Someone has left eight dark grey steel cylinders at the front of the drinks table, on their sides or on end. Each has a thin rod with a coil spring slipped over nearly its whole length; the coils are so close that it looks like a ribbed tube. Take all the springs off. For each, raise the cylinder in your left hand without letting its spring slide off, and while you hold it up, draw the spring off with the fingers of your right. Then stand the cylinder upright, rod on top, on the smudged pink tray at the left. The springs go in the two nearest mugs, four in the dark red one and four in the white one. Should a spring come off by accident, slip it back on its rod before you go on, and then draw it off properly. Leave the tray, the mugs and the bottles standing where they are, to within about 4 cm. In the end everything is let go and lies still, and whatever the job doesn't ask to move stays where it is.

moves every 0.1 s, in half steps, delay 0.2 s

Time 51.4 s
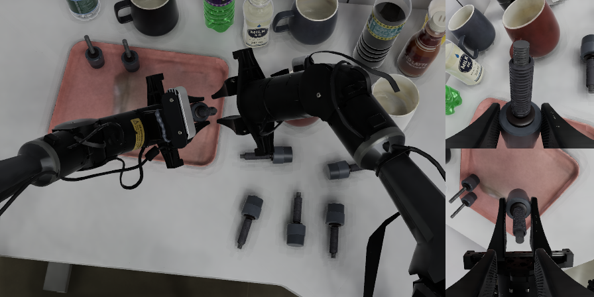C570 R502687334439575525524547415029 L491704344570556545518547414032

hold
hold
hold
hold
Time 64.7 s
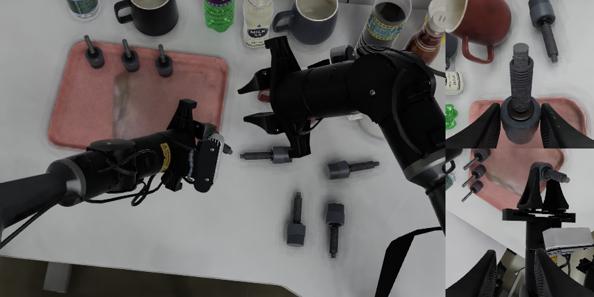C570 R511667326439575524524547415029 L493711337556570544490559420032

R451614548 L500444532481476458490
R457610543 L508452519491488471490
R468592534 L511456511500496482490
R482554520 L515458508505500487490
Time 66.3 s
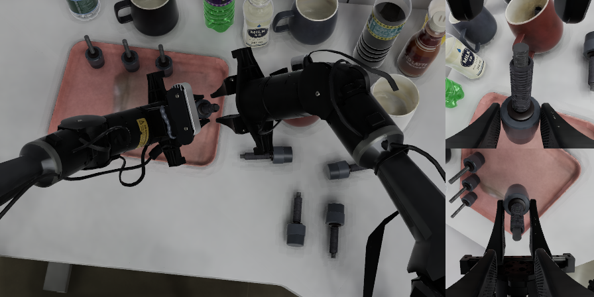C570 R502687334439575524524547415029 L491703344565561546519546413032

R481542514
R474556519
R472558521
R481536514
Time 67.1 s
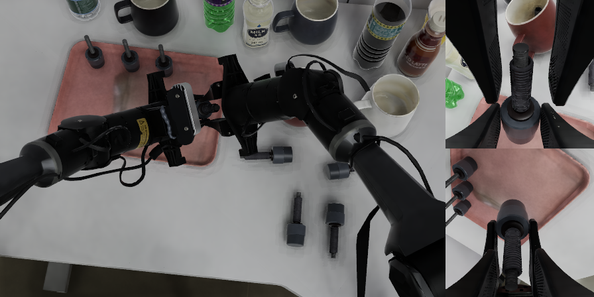C570 R497697338439575524524547415015 L491703344565561546518546413032

R500498498500500498488
R500498498500500498488
R500498498500500500488
R517470490
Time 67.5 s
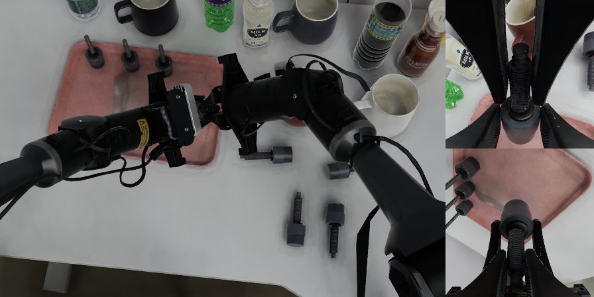C570 R497697338439575525524547415013 L491703344565561546518546413032

R532442480
R549414470504500498490
R560396465507500495490
R599432501515502476490 L499508512493490493490
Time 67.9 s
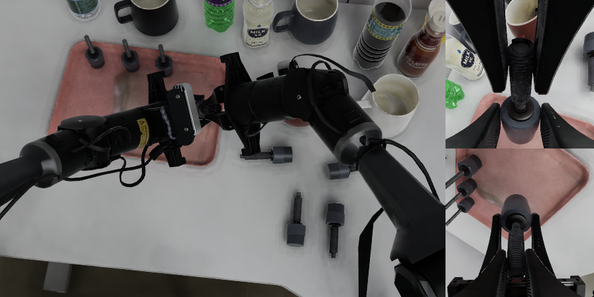C570 R500691335439575525525548416013 L491703344565560546518547413032

R636474541519504458490 L499514524488482483490
R654526579516504444490 L496524551480466468490
R656556595511504438490 L496532571477452456490
R637586593501500439490 L494534591480440450490
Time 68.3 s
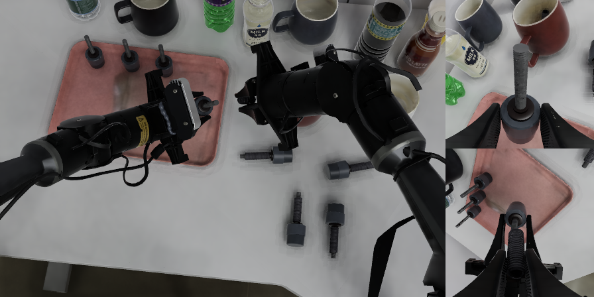C570 R517683338453582532533550420013 L491704347565558549530539413032

R622606585493498440490 L491532602486434449490
R585596557491496455490 L490534604493428455490
R556580534490494469490 L491536602497424460490
R530544517494496485490 L493548583501424470490
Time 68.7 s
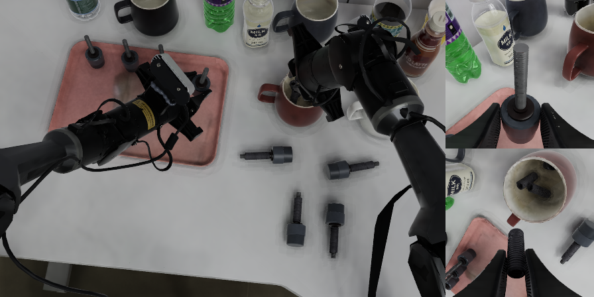C570 R536699352481594530548535420013 L489711362557547567569516429032

R519514510499498492490 L492558567501424478490
R515498508 L490560539501440490490
R513492509 L492556519500458496490
R511492509 L495534507502478502490
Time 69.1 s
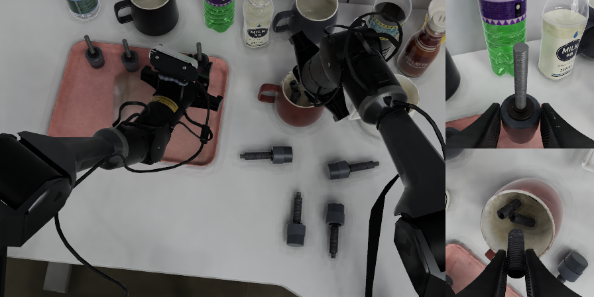C570 R538705353486595526552530420013 L488720374531542586594503465032

R511492509 L498514504504492504490
R511496507
R508498503 L504498502
R504500500 L504500500
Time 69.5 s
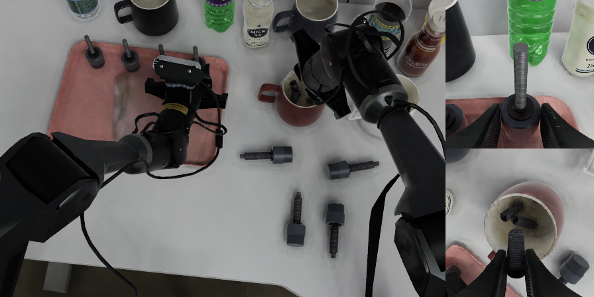C570 R539704354486595528552531421013 L487724374522542588597502475032

L504500500
L504502500
L504502500
hold
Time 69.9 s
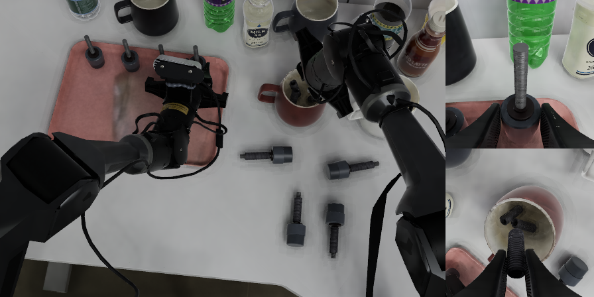C570 R539704354487595528552530420013 L487724374522541589597503475032

hold
hold
hold
hold
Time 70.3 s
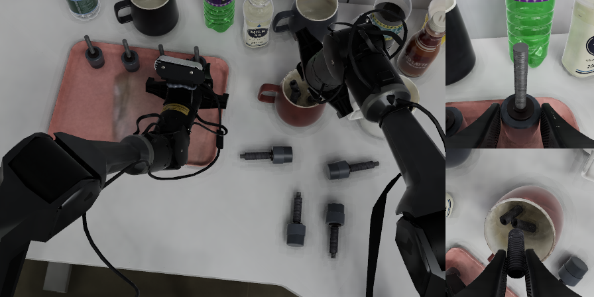C570 R539704354487595528552530420013 L487725374522541589597504474032

hold
R495522507 L500508500498500500490
R491544513 L500518500496500500490
R488564519 L500526500
R489574525 L500528500494500501490
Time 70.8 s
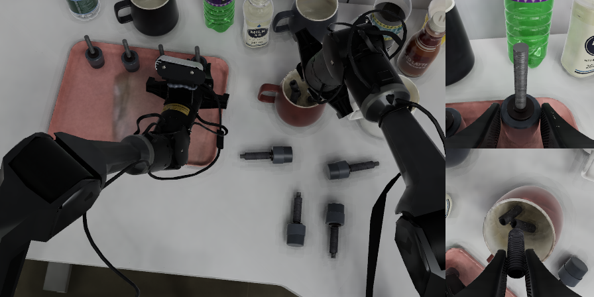C570 R539706354487596527552529420013 L487725374522541588596504474032

R490572521 L498518500496500500518
R492564519 L498508500496498498518
R493540511502502502514 L492488479496498498515
R495520507502502502508 L485476453
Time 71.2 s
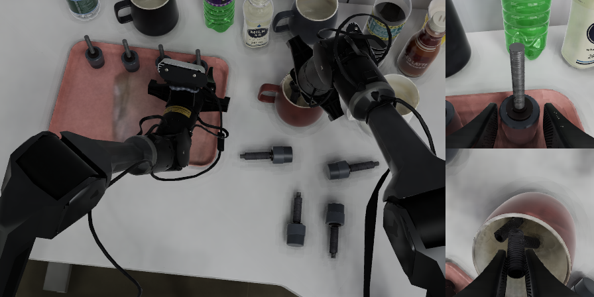C570 R538717358487596526553529420013 L488727375522541588596505473048

R496508502 L487466425483506490500
R498504500 L492462408471510479500
R499478492 L514472392452518467500
R502450484 L538484377437526461500
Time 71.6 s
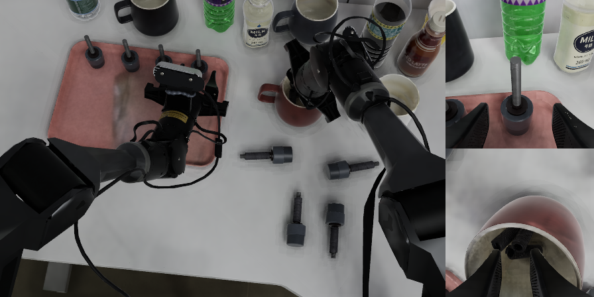C570 R538719358487595527553530420021 L487719367526543587596499471051

R504432479500502502508 L562496360424530466500
R505424475500502500508 L573504349417532475500
R502448482500500500505 L582510338413530492500
R499470492 L588508335412528502500
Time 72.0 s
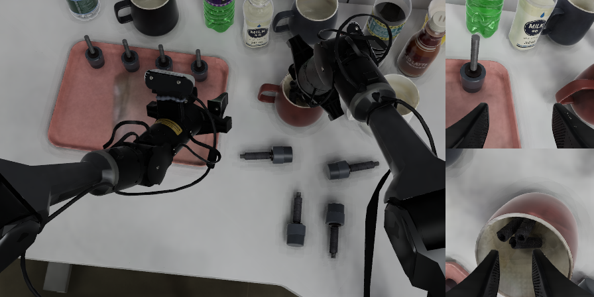C570 R539712356487595527553530420028 L496713349549560564587468463051

R498482498 L590508337420522523500
R498488500 L588510337428516538500
R498488500 L577524344446504558500
R498488500 L568542351464494573500
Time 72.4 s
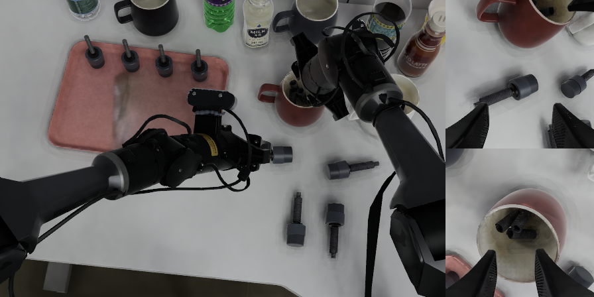C570 R539709355487595527552530420029 L516710325554580526583455467051

R498488500 L548562376487478578500
R498490500 L529574404505466578500
R498496500 L500580448509470559500
L478580480507476540500
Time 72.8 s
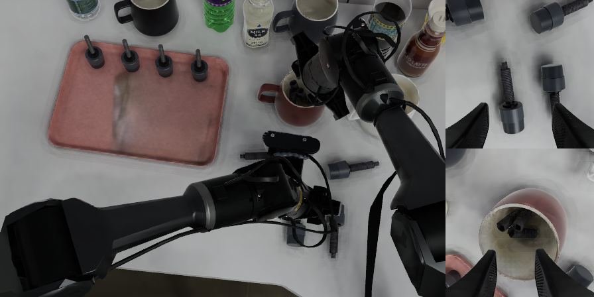C570 R539708355487595528552530420029 L532714304523595519595483473051

L468556500501486524500
L471532507500490516500
L474516505499492512500
L476512503497494510500
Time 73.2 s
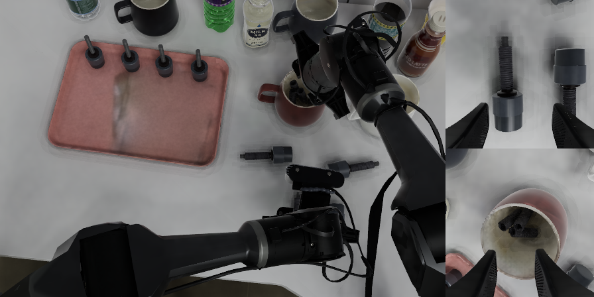C570 R539708355487595528552530420029 L533723301509597524598496480051

L474514501497494510500
L474514501497494510500
L476512501497494510500
L480512500497496508500
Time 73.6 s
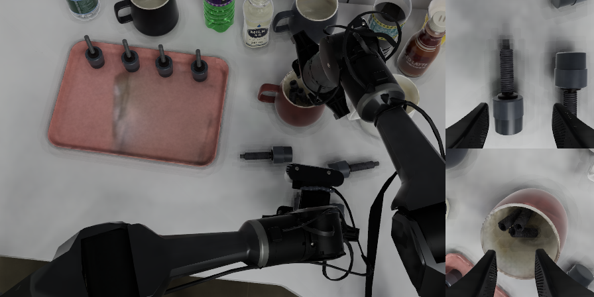C570 R539708355487595528552530420029 L532723301509597524598496481051

L486510500499498506500
L494506499
L498504496
hold
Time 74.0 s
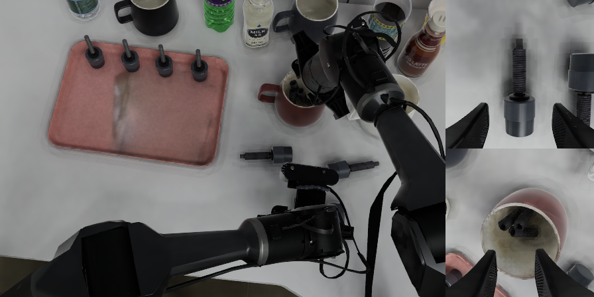C570 R539708355487595528552530420029 L530724301505597524598500483051

hold
hold
hold
L502510500496500500500
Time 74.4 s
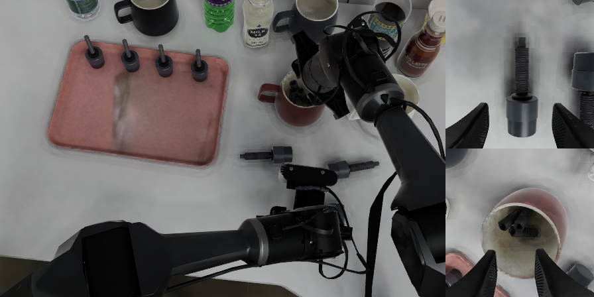C570 R539708355487595528552530420029 L530724301504597523599500483051

L502524504492500501500
L503534506488500499500
L505538509486500500500
L509532509488500497500
L511528509490500497500
L513514507493500495466
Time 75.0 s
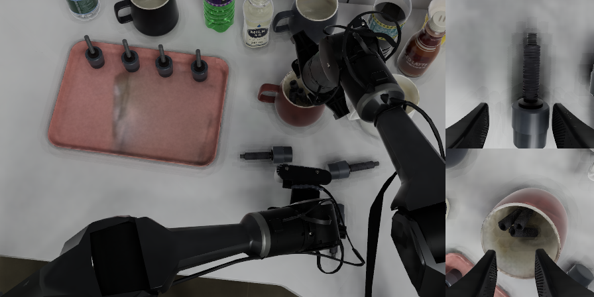C570 R539708355487595528552530420029 L528731302500599516599503484051

L515504506497502494466
L513496507499502494480
L513496505499502494487
L511496507499502494487
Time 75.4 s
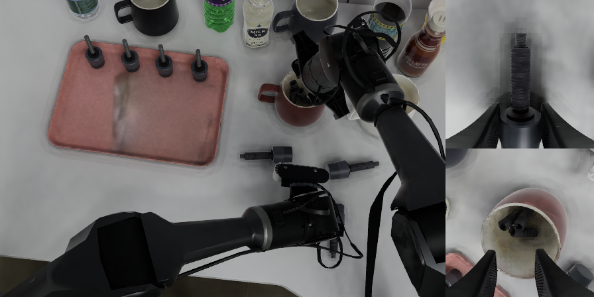C570 R539708355487595528552530420029 L528734302500599513599502485032

L511496507499502494487
L511496505
L509496505
L506478503506506495490
